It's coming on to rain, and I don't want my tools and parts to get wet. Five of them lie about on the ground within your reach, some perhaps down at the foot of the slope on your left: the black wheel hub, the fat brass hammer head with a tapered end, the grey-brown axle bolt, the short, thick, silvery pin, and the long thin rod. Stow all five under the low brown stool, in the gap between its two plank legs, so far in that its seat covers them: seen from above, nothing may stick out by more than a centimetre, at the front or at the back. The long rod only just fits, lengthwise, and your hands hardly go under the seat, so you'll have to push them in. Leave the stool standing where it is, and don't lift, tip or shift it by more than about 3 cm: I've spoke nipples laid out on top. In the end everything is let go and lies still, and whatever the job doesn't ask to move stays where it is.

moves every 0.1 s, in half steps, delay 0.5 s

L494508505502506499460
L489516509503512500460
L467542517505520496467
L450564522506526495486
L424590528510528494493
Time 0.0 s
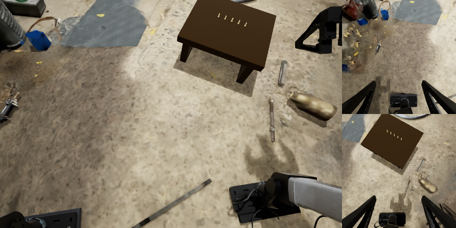C566 R579560321494587549599499514094 L403564294494590544599499516095

L412604536513530494500
L404612538517530496500
L399610539521532497500
L399608539526530499500
L398608538528530499500
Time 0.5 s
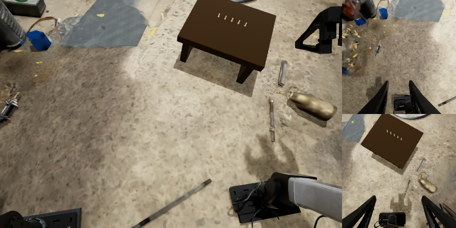C566 R579560321494587549599499514094 L396572294498590543599497511043

L399610536530528501500
L401612532531528502500
L404614530531526505500
L406616528532524507500
L409618529533520508500
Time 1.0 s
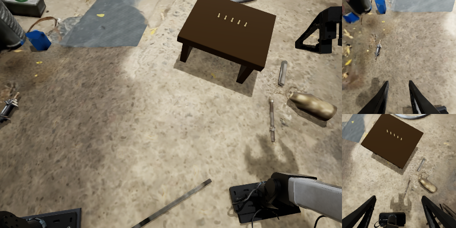C566 R579560321494587549599499514094 L373600297509588546600491499042

L407616530535518510500
L405614534535516513500
L404612538536514514500
L416612538532510512500
L433614536528506511500
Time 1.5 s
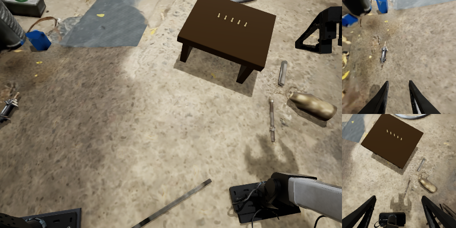C566 R579560321494587549599499514094 L355625299514583554599491488042

L459598535521504506500
L478584535517502504500
L489554530513504502500
L498532528511504501500
L500512521510502497500
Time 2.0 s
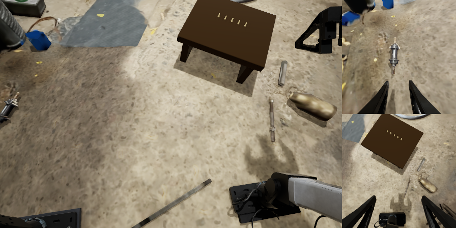C566 R579560321494587549599499514094 L338654303514576564598497482042

L504504517509502495500
L508502512506502492500
L512504508505502490500
L515506508505502490500
L516506507505502488500
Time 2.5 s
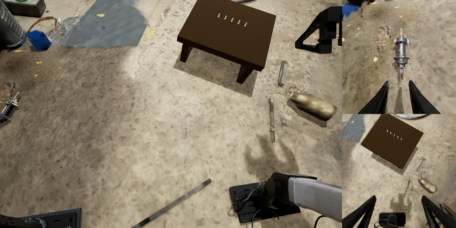C566 R579560321494587549599499514094 L333669306510574567598504481042

L515506505504502489500
L513502502503500492500
L508500501
L506498500
L504500499
